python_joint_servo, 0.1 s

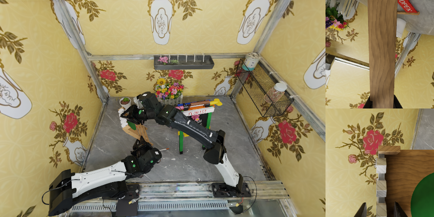R joints 58 128 139 -34 -18 70, 276 258 344, 18 90 -39, 12 -41 -90, 33. L joints -65 55 28 -20 -72 109, 229 196 197, 95 23 -23, -31 86 -42, 22. Camera -140 64 889, 65 0 -76, -1 -100 -1
right.servo_j([1.006, 2.238, 2.424, -0.596, -0.309, 1.214])
right.gripper.move(0.033)
left.servo_j([-1.129, 0.951, 0.496, -0.345, -1.257, 1.909])
left.gripper.move(0.022)

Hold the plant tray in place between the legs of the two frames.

right.servo_j([1.006, 2.238, 2.424, -0.596, -0.307, 1.214])
right.gripper.move(0.000)
left.gripper.move(0.000)
